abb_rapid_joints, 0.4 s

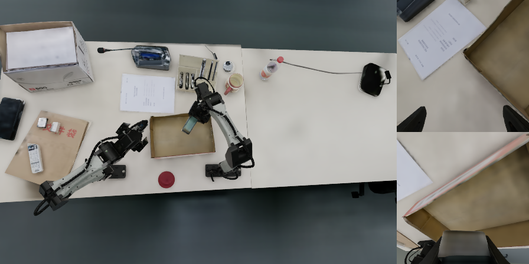R joints 24 99 85 -75 -17 55, 268 -136 143, -11 27 -96, -51 -84 -18, 45. L joints -52 54 48 -50 -15 -6, 185 141 172, 54 -27 -80, -62 -77 -16, 94. Camera 9 8 1331, 15 -14 -98, -1 -99 14
T_ROB_R: MoveAbsJ [24.0,99.3,84.7,-75.0,-16.9,54.5], vmax, fine, tool0;
T_ROB_R: g_MoveTo 45.2;
T_ROB_L: MoveAbsJ [-52.5,53.8,47.8,-49.8,-14.9,-5.6], vmax, fine, tool0;
T_ROB_L: g_MoveTo 93.6;

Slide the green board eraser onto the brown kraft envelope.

T_ROB_R: MoveAbsJ [32.1,99.4,85.7,-67.8,-18.8,69.4], vmax, fine, tool0;
T_ROB_R: g_MoveTo 0.0;
T_ROB_L: MoveAbsJ [-66.7,65.7,53.9,-41.1,-29.0,-15.6], vmax, fine, tool0;
T_ROB_L: g_MoveTo 94.0;
